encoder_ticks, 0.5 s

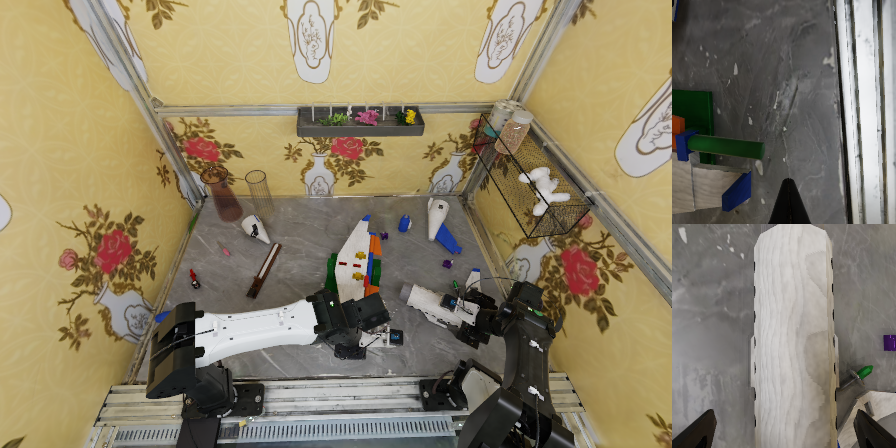R joints -37 51 31 -56 -30 -99, 177 -332 97, 48 27 -84, 83 -46 33, 92. L joints -74 94 74 -52 -1 26, 104 -42 137, 11 -28 -95, -98 14 -16, 0. Camera -109 17 849, 64 -1 -77, -2 -100 0
1630,2628,2399,1412,1706,920,92,1209,3121,2887,1452,2038,2339,0

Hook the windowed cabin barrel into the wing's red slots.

1624,2616,2401,1420,1672,905,93,1209,3121,2887,1452,2038,2339,0
